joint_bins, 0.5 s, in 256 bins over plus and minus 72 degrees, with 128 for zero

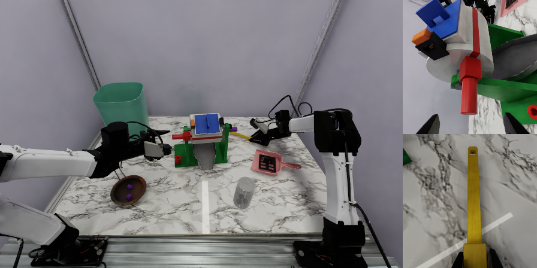R joints 1 136 93 -16 -43 -47, 536 -277 16, 38 69 -62, 87 -49 -1, 20. L joints -32 80 34 33 21 71, 319 130 193, 59 -78 -20, -42 -8 -90, 60. Camera -176 7 636, 77 -1 -64, 0 -100 1

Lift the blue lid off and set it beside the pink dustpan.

128 128 128 129 128 128 99 128 128 128 128 128 128 162
